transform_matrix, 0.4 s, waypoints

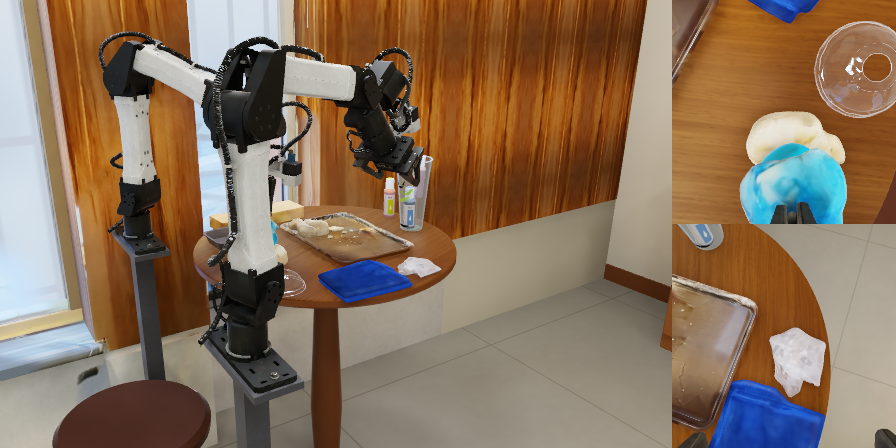R 390 -174 216, 59 21 -78, 33 -94 0, 79. L 194 16 125, 18 -28 -94, -84 -54 0, 5. Camera -335 -1098 518, 50 80 -32, 85 -53 0
right matrix: 0.736 0.330 0.591 0.390 0.255 -0.944 0.208 -0.174 0.627 -0.002 -0.779 0.216; gripper: 0.079
left matrix: 0.512 -0.839 0.184 0.194 -0.792 -0.545 -0.276 0.016 0.332 -0.005 -0.943 0.125; gripper: 0.005

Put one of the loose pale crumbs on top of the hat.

right matrix: 0.732 0.332 0.595 0.390 0.258 -0.943 0.209 -0.173 0.631 0.000 -0.776 0.217; gripper: 0.080
left matrix: 0.515 -0.838 0.179 0.194 -0.792 -0.546 -0.275 0.016 0.328 0.000 -0.945 0.123; gripper: 0.019
